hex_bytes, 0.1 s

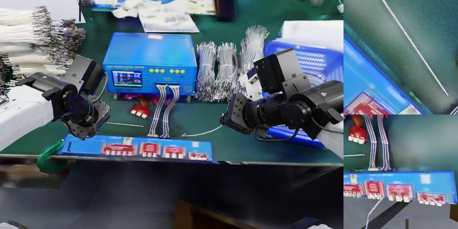R 143 505 274, -45 84 30, 85 51 -16, 2. L -181 595 305, 9 97 24, 63 -24 74, 28. Camera 698, 3 87 50, 100 -3 0

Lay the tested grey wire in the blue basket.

9058EF77B80E84D840FFF88285781589183A6F7B46
